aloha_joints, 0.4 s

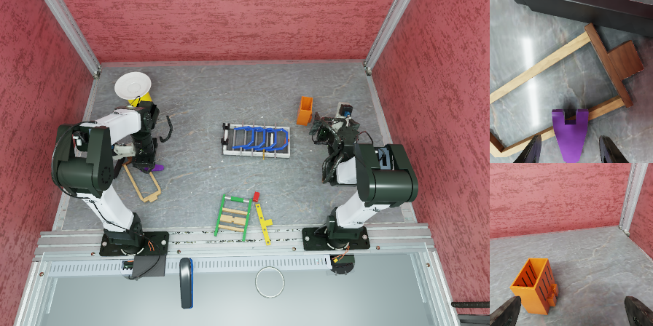R joints -2 88 14 65 2 5, 377 -326 125, 98 -8 -17, -9 -99 -7, 99. L joints -7 98 58 -54 -8 -98, 262 296 31, -8 16 -98, 100 1 -8, 52. Camera -195 -17 917, 46 -2 -89, -3 -100 0
[-0.127, 1.718, 1.009, -0.951, -0.144, -1.704, 0.53, -0.041, 1.544, 0.250, 1.135, 0.033, 0.085, 1.00]

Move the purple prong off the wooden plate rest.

[-0.133, 1.732, 1.009, -0.945, -0.146, -1.716, 0.54, -0.041, 1.544, 0.250, 1.135, 0.033, 0.085, 1.00]
